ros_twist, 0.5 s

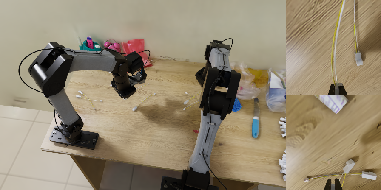R 455 -170 62, 6 -1 -100, -41 -91 -2, 6. L 252 137 67, 10 -5 -99, -46 -89 -1, 6. Camera -244 -178 874, 53 25 -81, 43 -90 0

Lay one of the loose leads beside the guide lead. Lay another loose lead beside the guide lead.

right_twist: {linear: {x: 0.000, y: 0.000, z: 0.000}, angular: {x: 0.00, y: 0.00, z: 0.00}}
right_gripper: {position: 0.001}
left_twist: {linear: {x: 0.001, y: -0.029, z: -0.008}, angular: {x: 0.00, y: 0.01, z: 0.05}}
left_gripper: {position: 0.003}
